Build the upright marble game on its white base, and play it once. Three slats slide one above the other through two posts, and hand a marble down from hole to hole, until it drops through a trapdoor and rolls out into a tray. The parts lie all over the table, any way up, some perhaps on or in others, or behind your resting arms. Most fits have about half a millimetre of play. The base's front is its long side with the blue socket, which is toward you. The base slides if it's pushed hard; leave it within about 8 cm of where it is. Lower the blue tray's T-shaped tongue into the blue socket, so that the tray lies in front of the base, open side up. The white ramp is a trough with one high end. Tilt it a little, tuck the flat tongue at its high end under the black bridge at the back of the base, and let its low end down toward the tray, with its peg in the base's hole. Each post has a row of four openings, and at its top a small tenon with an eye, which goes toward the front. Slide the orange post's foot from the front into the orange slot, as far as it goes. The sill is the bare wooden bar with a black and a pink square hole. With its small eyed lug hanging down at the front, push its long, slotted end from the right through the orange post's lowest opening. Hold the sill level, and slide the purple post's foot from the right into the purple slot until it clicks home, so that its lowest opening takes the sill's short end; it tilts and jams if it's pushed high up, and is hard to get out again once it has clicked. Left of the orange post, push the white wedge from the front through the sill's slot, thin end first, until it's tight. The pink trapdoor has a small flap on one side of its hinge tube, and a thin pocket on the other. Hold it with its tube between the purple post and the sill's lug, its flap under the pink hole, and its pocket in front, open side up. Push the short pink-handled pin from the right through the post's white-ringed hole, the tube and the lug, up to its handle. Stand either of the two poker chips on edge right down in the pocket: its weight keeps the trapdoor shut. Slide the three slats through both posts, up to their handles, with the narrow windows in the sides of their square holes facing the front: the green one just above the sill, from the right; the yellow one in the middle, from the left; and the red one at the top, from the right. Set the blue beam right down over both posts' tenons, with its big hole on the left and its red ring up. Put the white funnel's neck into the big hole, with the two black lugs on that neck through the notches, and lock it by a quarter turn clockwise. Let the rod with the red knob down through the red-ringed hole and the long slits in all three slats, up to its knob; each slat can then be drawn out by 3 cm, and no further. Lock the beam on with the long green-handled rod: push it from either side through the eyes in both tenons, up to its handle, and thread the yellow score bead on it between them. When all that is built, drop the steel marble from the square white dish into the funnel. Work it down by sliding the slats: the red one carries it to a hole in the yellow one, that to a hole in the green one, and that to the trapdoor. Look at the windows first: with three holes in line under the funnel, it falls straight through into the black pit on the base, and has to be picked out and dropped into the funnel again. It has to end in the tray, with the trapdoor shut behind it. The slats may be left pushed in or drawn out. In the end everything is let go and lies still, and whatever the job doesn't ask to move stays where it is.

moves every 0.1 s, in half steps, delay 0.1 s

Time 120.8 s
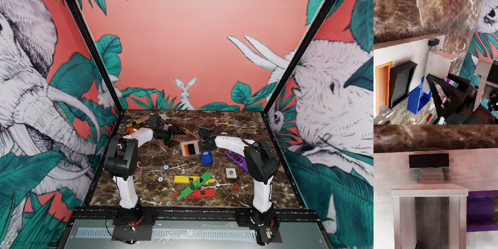C550 R531710377496593537599498514030 L494689382585549518543415529078

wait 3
R500500504
R500500507
R498500508
R496500509
R495500512
R497500511
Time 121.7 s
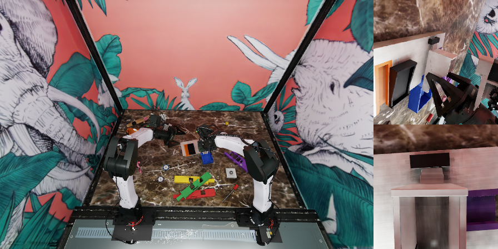C550 R531710378496593537599499514030 L494689382585549518543415529078

R500500507
R502500503
hold
hold
hold
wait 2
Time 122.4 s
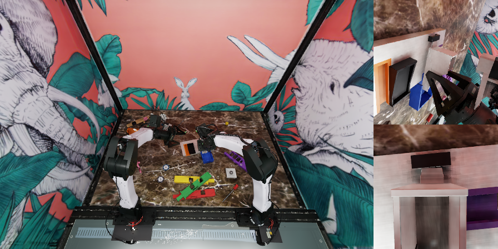C550 R530710379495592538599499514030 L494689382585549518543415529078

hold
R504500500
R503500498
R503500498
R503502498
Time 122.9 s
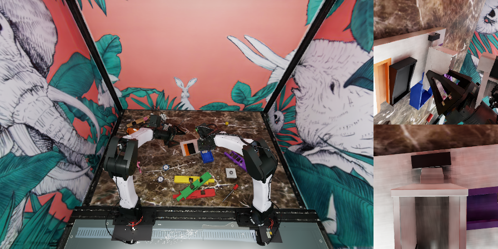C550 R530710379495593538599500515030 L494689382585549518543415529078

R503500498
R503502498
R503502498
R503502498
R503500498
R503500498
R503500498
R503500498
R503502498
R503502498
R503502498
R503502498
R503502498
R504500500497500499490
R503500501496498498490
R504500502495496499490
R502500503494496497490
R502500503493494500490
R502500503493494500490
R501500502493494500490
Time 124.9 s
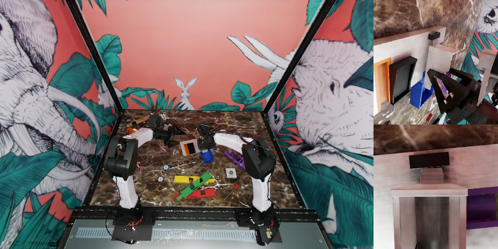C550 R530710380495594534599499517030 L494689382585549518543415529078

R499500503493494500490
R498500501493494500490
R498500501493494500490
R498500501493494500490
R498502501493494500490
